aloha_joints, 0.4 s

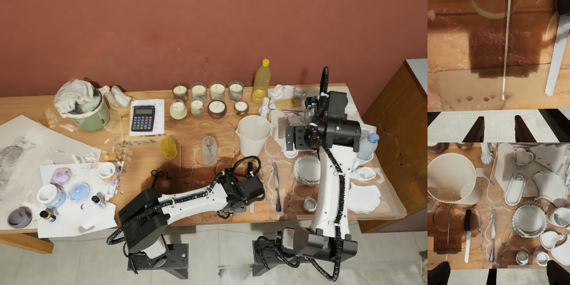R joints -13 76 98 -84 -6 -11, 271 -266 319, 47 -1 -88, -2 -100 0, 94. L joints -66 91 62 -54 -12 -64, 154 -39 89, 24 -2 -97, -2 -100 2, 31. Camera -139 13 1000, 52 0 -85, -4 -100 -2
[-1.147, 1.595, 1.089, -0.943, -0.208, -1.121, 0.33, -0.229, 1.330, 1.714, -1.471, -0.103, -0.185, 1.00]

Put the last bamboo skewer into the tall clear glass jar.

[-1.184, 1.622, 1.014, -0.803, -0.302, -1.105, 0.34, -0.229, 1.330, 1.714, -1.471, -0.103, -0.185, 1.00]
